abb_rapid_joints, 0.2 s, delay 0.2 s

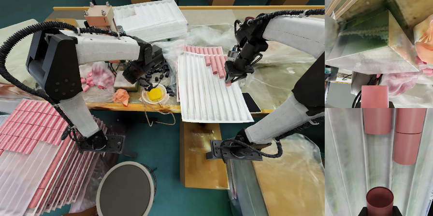R joints 4 98 80 -73 0 3, 303 -292 115, -2 -1 -100, 2 -100 1, 23. L joints -37 107 78 -66 -44 80, 326 208 107, 37 59 -72, -86 50 -3, 23. Camera -86 1 555, 46 5 -89, 5 -100 -3
T_ROB_R: MoveAbsJ [3.6,97.9,79.6,-72.7,0.3,2.6], vmax, fine, tool0;
T_ROB_R: g_MoveTo 23.5;
T_ROB_L: MoveAbsJ [-36.9,107.0,77.5,-65.9,-43.8,80.2], vmax, fine, tool0;
T_ROB_L: g_MoveTo 23.3;

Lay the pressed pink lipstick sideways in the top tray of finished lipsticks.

T_ROB_R: MoveAbsJ [4.9,83.2,65.5,-72.8,-0.2,3.5], vmax, fine, tool0;
T_ROB_R: g_MoveTo 16.8;
T_ROB_L: MoveAbsJ [-35.7,91.5,58.2,-59.2,-37.0,69.2], vmax, fine, tool0;
T_ROB_L: g_MoveTo 17.2;
